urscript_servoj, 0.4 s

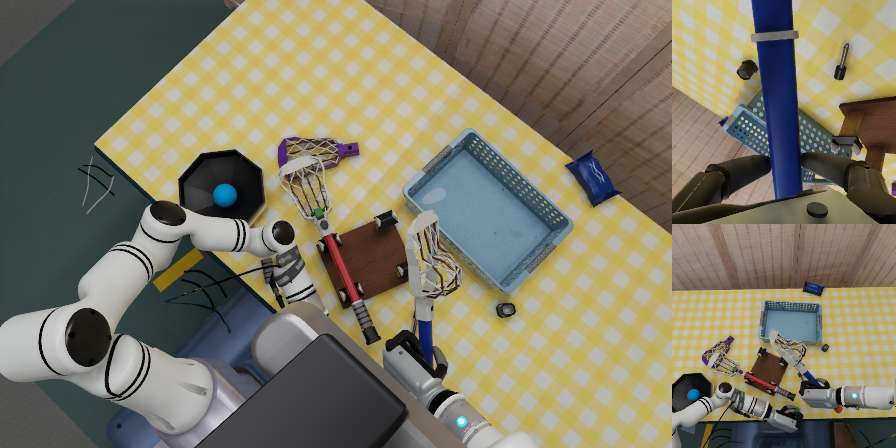R joints 102 -62 -59 -110 -102 76 -63, 315 -133 191, 70 -5 -71, -38 82 -43, 21, tips -10 79 127, -9 124 134, -15 89 80, -33 88 75, -52 93 72. L joints -46 -117 -42 -51 29 -66 198, 224 -77 46, 53 -58 -62, -74 -67 -1, 14, tips -7 81 127, -5 121 134, 5 90 80, 22 91 75, 41 97 72. Camera 210 -18 1110, 17 16 -97, 67 -74 0
servoj([1.7777, -1.0884, -1.0311, -1.9213, -1.7784, 1.3323, -1.1060]) # right
rq_move(200) # right
set_thumb([-0.010, 0.079, 0.127]) # right
set_index([-0.009, 0.124, 0.134]) # right
set_middle([-0.015, 0.089, 0.080]) # right
set_ring([-0.033, 0.088, 0.075]) # right
set_little([-0.052, 0.093, 0.072]) # right
servoj([-0.8033, -2.0447, -0.7371, -0.8950, 0.5076, -1.1432, 3.4495]) # left
rq_move(219) # left
set_thumb([-0.007, 0.081, 0.127]) # left
set_index([-0.005, 0.121, 0.134]) # left
set_middle([0.005, 0.090, 0.080]) # left
set_ring([0.022, 0.091, 0.075]) # left
set_little([0.041, 0.097, 0.072]) # left

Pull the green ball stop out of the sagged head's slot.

rq_move(255) # right
set_thumb([-0.010, 0.078, 0.127]) # right
servoj([-0.8642, -2.0709, -0.6877, -0.8104, 0.4133, -1.1462, 3.4860]) # left
rq_move(255) # left
